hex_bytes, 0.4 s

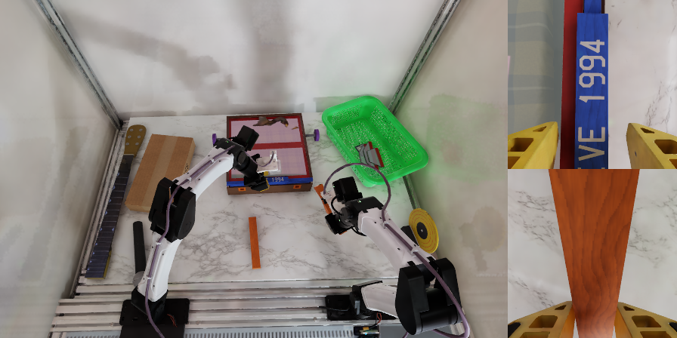R 266 918 357, 3 97 25, 90 -14 42, 25. L 31 898 508, 56 83 1, 4 -2 -100, 43. Camera 986, -1 85 52, 100 1 0

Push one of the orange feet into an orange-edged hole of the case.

9237348BD74BAB68D3D918008008008008008008B2
